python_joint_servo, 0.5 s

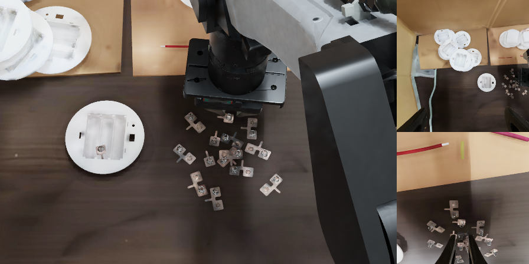R joints 19 106 68 -53 0 25, 303 -46 37, -1 0 -100, -11 -99 0, 17. L joints 12 77 99 -83 5 12, 279 197 324, 50 2 -87, 0 -100 -3, 93. Camera -1 -1 712, 38 -1 -93, 0 -100 1
right.servo_j([0.330, 1.848, 1.186, -0.917, -0.006, 0.431])
right.gripper.move(0.017)
left.servo_j([0.217, 1.336, 1.725, -1.443, 0.087, 0.207])
left.gripper.move(0.093)

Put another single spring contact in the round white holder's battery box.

right.servo_j([0.335, 1.887, 1.147, -0.843, -0.007, 0.461])
right.gripper.move(0.016)
